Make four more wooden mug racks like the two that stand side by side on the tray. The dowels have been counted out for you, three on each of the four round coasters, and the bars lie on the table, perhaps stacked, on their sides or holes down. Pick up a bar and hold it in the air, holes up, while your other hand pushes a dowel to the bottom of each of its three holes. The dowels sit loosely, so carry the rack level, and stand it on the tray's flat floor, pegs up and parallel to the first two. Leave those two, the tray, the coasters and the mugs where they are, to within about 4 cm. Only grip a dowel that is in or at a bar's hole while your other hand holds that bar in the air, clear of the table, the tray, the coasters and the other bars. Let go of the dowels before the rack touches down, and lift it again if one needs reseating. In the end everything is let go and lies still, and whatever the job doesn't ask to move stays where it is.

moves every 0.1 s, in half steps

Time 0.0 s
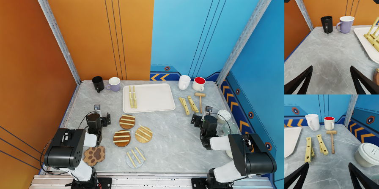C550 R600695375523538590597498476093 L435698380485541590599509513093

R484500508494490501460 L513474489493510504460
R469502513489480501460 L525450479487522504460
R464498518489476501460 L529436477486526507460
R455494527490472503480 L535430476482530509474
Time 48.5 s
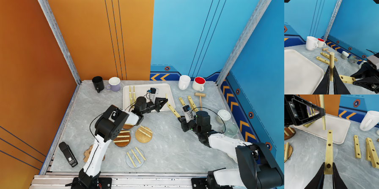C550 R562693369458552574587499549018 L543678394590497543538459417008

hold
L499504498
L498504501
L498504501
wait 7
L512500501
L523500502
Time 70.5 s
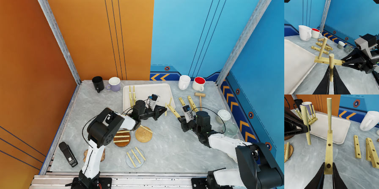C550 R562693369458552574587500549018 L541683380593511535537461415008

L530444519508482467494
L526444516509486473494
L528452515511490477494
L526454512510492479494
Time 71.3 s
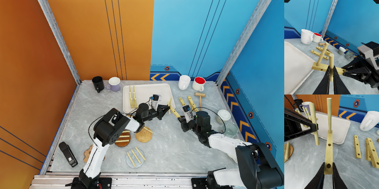C550 R562693369458552574587500549018 L546681382591502542539458418008

L525464505510498488494
L520464504508498489494
L517464503508498489494
L515460504510498488494
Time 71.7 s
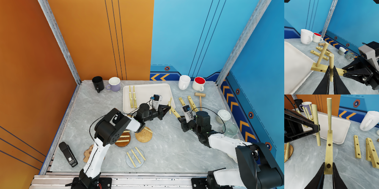C550 R562693369458552574587500549018 L547682382590502543539457419008

L515460504510500488494
L516460501510500488494
L513466500509500491494
L509478500506500495494
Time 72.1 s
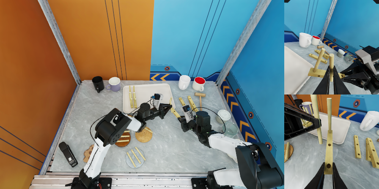C550 R562693369458552574587500549018 L549678382591497542537459417008

L503490501
L499496503
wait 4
L512504501
L528506502496502502494
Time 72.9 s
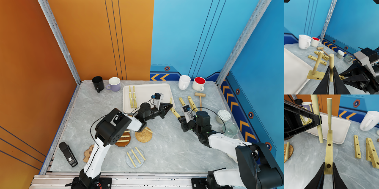C550 R562693369458552574587500549018 L549676383590495543537459416008

L530510503
L528518502496502504494
L516530501494500505494
L508536503494498505494
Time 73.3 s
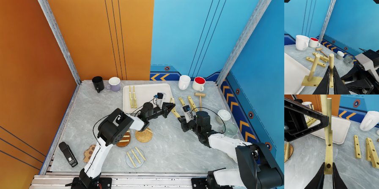C550 R562693369458552574587500549018 L553677383591495542536460416008

L504540500496500504494
L504538498
L504530498
L503528496
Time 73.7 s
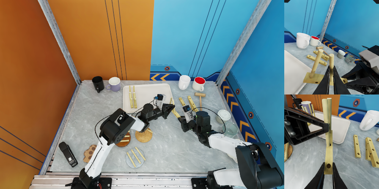C550 R563693369459553574587499549018 L553680384590495542537459416008

L503528496
L504528498
L502528499494500505494
L503526501494500505494
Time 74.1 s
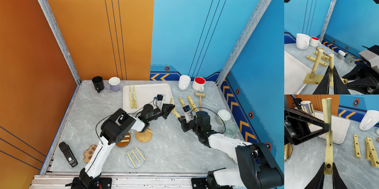C550 R563693369459553574587499549018 L553680384590493542536460416008

R498496501 L501526502494500505494
L500524504494500505494
L498524505495500507494
L494524505495500507494
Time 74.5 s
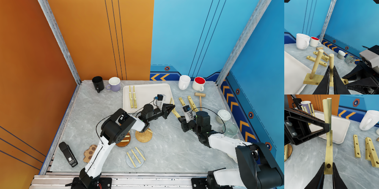C550 R563693369459553574587499549018 L554680384590493542536460416008

L496524504495502507494
L494524505495502507494
L492524506495502507494
L491524509494500505494
L492524506497500508494
L496524504501500511494
L501520497510500515494
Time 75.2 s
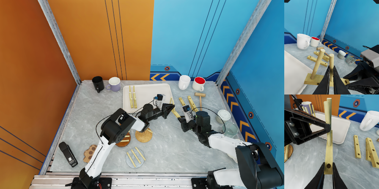C550 R562693369458552574587499549018 L553681385590494543537460416008

L504518494520500521494
L508516489526500525494
L509514487530498528494
L506514490521498523494
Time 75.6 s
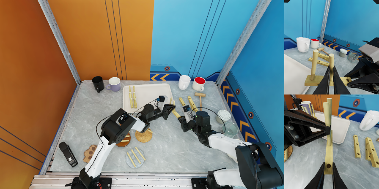C550 R563693369459553574587499549018 L554681383591494541539475411008

L504512491521496523494
L504508491523496524494
L504504489524496526494
R498496501 L504502489524496526494
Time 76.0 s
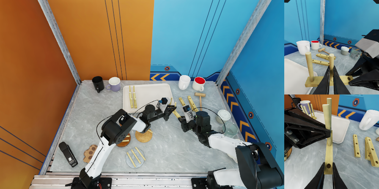C550 R563693369460553575588499548018 L556682382591496541540489409008

R498496501 L500502491517496521494
R498496501 L497502495510496515494
R497496499 L496502496503496510494
R496496500 L494502496500498509494
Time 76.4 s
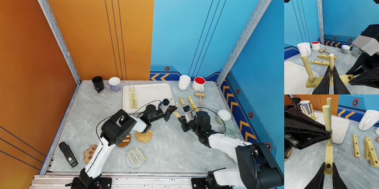C550 R563693369460553575588499548018 L557681381591498541541497409008

R496496500 L494502496499498507494
R496496500 L494502496499498507494
R497496499 L495502498498498505494
L496504497
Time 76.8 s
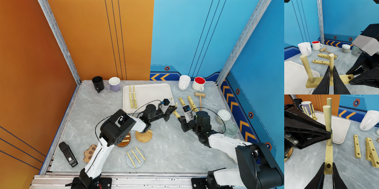C550 R562693369458553574587500549018 L556681381591500542542498409008

L497504499
L498504501
L500504500
L500504500
L500504500
hold
L500504500
hold
L500504500
L500504500
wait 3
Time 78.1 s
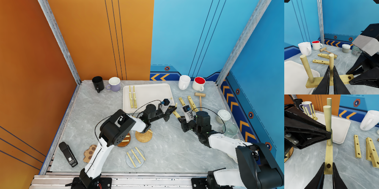C550 R562693369458553574587500549018 L556681381591500542542498409008

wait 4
L500504500498500501522
L500504500498500501522
L500502500500500500517
R502512499 L502490499
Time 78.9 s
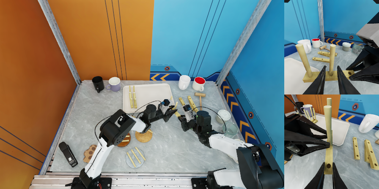C550 R562691369458550576587499549018 L556684381591504542542496409028

R501516497 L502484499504502496500
R501516497 L502484499504500496500
R501516497 L487484491506502499500
R501516497 L473484482506504504500
R501512497 L454484471506510513500
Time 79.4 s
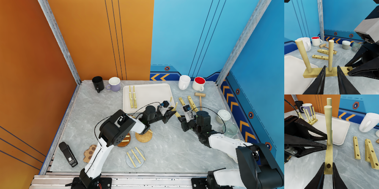C550 R562692369458551575587499549018 L554687379591507542542496409028

R501508497 L445466465510514520500
R501506497 L436460465512520528500
R499504498 L435470463510524538500
L444496459507528546500
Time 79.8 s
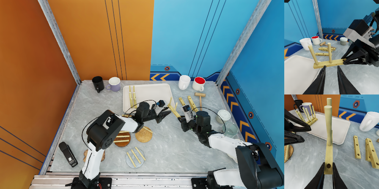C550 R562692369458552575587499549018 L544680375592516536536506407028

L449520456504530552500
L456540457501532555500
L460546460499532556500
L464538464498532555500
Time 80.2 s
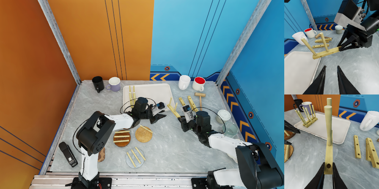C550 R562692369458552574587500549018 L538685370589539526522514403028

L463526467502532553500
L460518464501532551500
L457518463501530551500
L454518462501530551500
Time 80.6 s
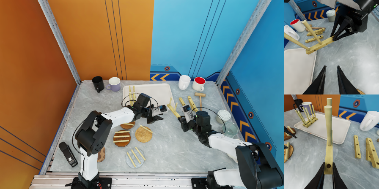C550 R562692369458552574587500549018 L534689367579559515504519402028

L451520464502528553500
L451522464500528554500
L451528464499528556500
L450536462497528557500
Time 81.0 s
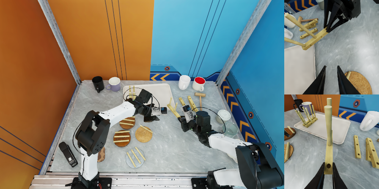C550 R562692369458552574587500549018 L528688366565575510489523403028

L450548458496528558500
L450552454494528559500
L449546456494528559500
L449540461494528559500
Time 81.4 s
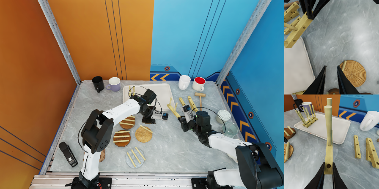C550 R562692369458552574587500549018 L524694362545589505472519406028

L450538462496528558500
L451540464495526556500
L453536465495522552500
L458530470494520546500
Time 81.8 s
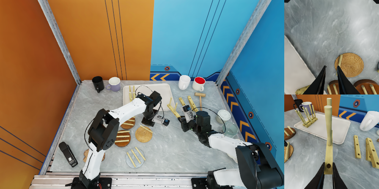C550 R562692369458552574587500549018 L520698360523597503458513410028

L463520476492514533500
L469516478492512529500
L471516479494512528500
L473518478495512530500
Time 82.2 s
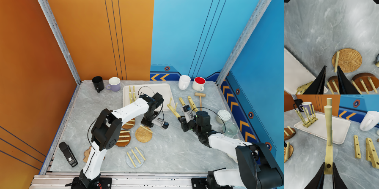C550 R562692369458552574587500549018 L517701359512599503452508413028

L474520475493514530500
L475516477491510527500
L479510479492508520500
L481506480491504513500
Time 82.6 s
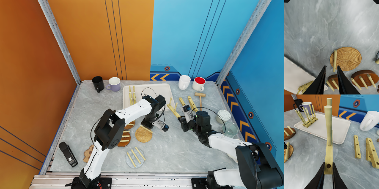C550 R562692369458552574587500549018 L515703358503600503448505415028

L484502481492504511500
L487502482491504509500
L487502479491504509500
L489502483490502507500
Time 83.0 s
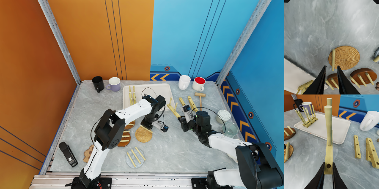C550 R562692369458552574587500549018 L514702357501600502447502415028

L494504487494502505500
L496504493
L497502495
hold
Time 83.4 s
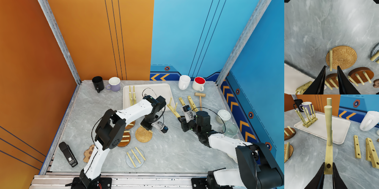C550 R562692369458552574587500549018 L514703356499600500446499416028

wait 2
L501516502
L499528503
L500538504
L500538504
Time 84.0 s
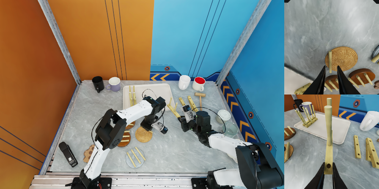C550 R562692369458552574587500549018 L513705356498600499446498416028

L501534506
L501530506
L501528506
L501530506502498499500
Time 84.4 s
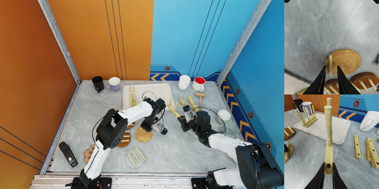C550 R562692369458552574587500549018 L513709356499600499446499416028

L500530504
L498530505
L498524505
L498518505
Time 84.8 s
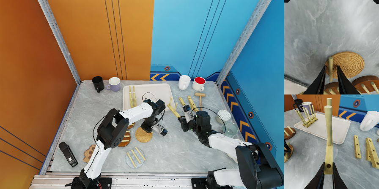C550 R562692369458552574587500549018 L514711356499600499446499416028

L497512504
L497510504
L497510504
L497510504
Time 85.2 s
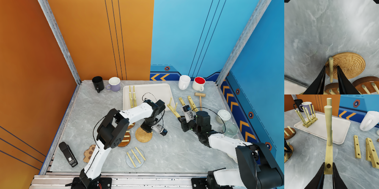C550 R562692369458552574587500549018 L514712356499600500446499416028

L496510502
L498508501
L498504501
hold
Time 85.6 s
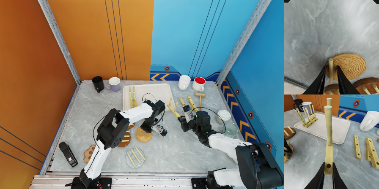C550 R562692369458552574587500549018 L514713356499600500446499416028

hold
L500502500501500502472
L500502500501500502472
L498502501499500503489
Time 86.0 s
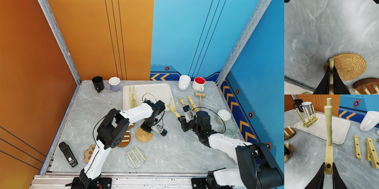C550 R562692369458552574587500549018 L514712356499600500446499416008

L498502501500500500494
L498502501500500500494
L500502500498500501494
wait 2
L505474502494492487494
L510448502489486474494
L518430504485478461494
L528414506484474450494
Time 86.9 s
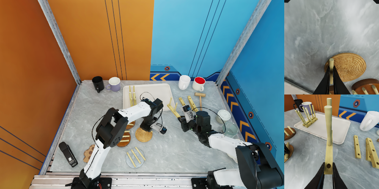C550 R562692369458552574587500549018 L514711357506600495451498413008

L538406508486472445494
L549402509487474439494
L554404509487474437494
L554408509487474437494
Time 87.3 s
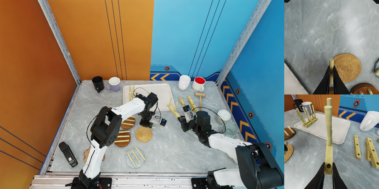C550 R562692369458552574587500549018 L518704359529595489464500407008

L553408512487474437494
L554404513488474437494
L556398514488474437494
L555394517490474436494
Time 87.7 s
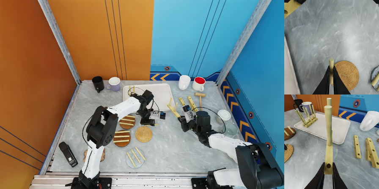C550 R562692369458552574587500549018 L522699360550585487479497402008

L556392519492474435494
L555390520492474435494
L554386522493474432494
L553384525493476432494
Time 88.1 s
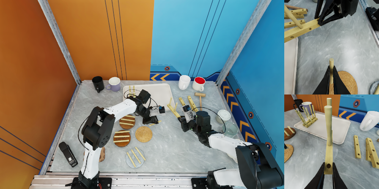C550 R562692369458552574587500549018 L528694361570571489493492401008

L551380526495476431494
L550376529497476432494
L550370529497476432494
L549366531499476431494
